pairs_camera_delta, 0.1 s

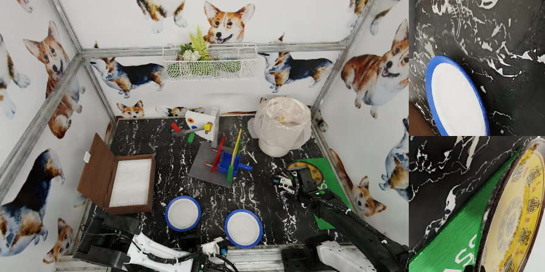R 401 203 860, 39 0 92, 24 -97 -10, 4. L -38 366 773, 2 -15 99, 9 98 15, 27. Camera 894, -1 -63 -77

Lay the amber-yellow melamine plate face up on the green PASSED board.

R: position x=+22 y=-10 z=+11 rotation rx=+4.3 ry=+5.7 rz=+4.5 grip=-4 | L: position x=-23 y=+1 z=+5 rotation rx=+5.7 ry=-7.5 rz=-3.4 grip=-1
